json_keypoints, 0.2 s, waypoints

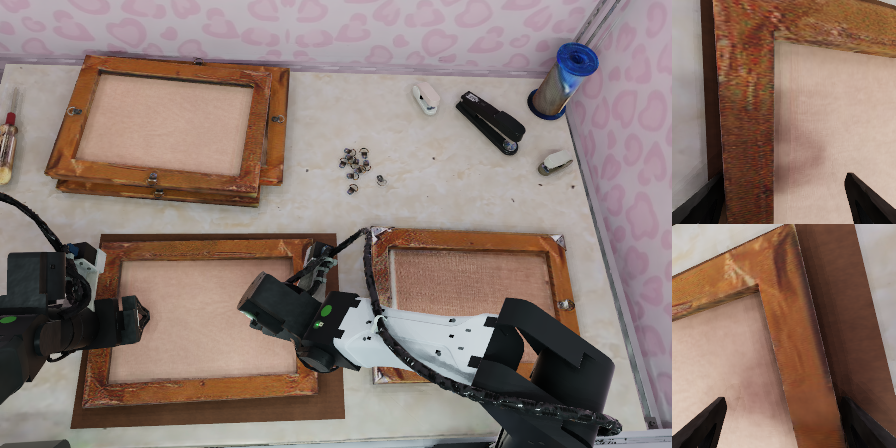R 240 -5 29, 44 13 -89, -22 -94 -25, 88. L 229 264 29, 34 -26 -90, 2 -96 28, 90. Camera -8 11 863, 43 -10 -90, -4 -100 9
{"right": {"points": [186.8, -20.7, 135.9, 251.5, 45.7, 42.6, 227.6, -55.7, 15.8]}, "left": {"points": [188.3, 294.6, 137.3, 230.8, 211.1, 44.4, 228.2, 316.2, 13.5]}}

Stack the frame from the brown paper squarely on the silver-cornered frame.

{"right": {"points": [182.8, -7.7, 151.9, 248.3, 70.7, 68.8, 227.1, -28.0, 29.6]}, "left": {"points": [179.5, 291.8, 138.4, 215.2, 188.5, 64.4, 215.3, 285.2, 11.5]}}
